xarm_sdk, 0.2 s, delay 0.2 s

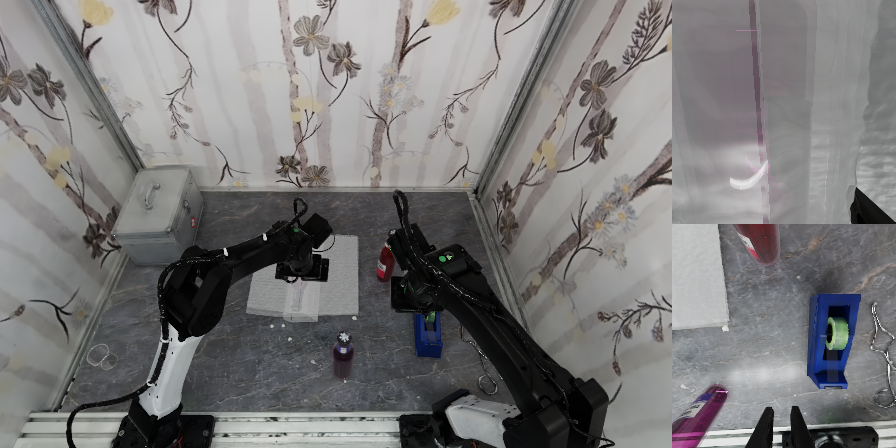R 221 -223 187, 24 -1 -97, -6 -100 0, 14. L 385 23 27, 21 -3 -98, -7 -100 2, 94. Camera -125 -56 883, 63 -1 -77, 0 -100 1
right.set_servo_cartesian([221.3, -223.3, 186.7, -180.0, -14.1, -3.3])
right.set_gripper_position(127)
left.set_servo_cartesian([385.3, 23.1, 26.9, 179.0, -11.9, -3.5])
left.set_gripper_position(844)

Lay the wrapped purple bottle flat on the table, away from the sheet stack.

right.set_servo_cartesian([221.4, -223.3, 186.8, -180.0, -14.1, -3.3])
right.set_gripper_position(126)
left.set_servo_cartesian([385.1, 26.7, 27.9, 180.3, -11.9, -3.5])
left.set_gripper_position(812)
